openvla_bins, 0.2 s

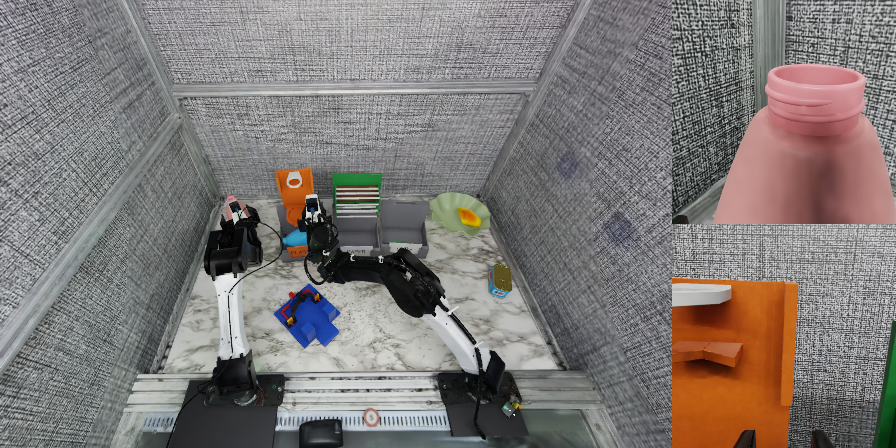R -73 -71 885, -12 -88 47, 99 -11 4, 25. L -394 -45 1093, -53 -65 55, 85 -41 33, 93. Camera 856, -2 -66 -75

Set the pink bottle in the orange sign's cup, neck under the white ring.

128 128 128 128 128 128 71 128 128 128 128 127 128 255
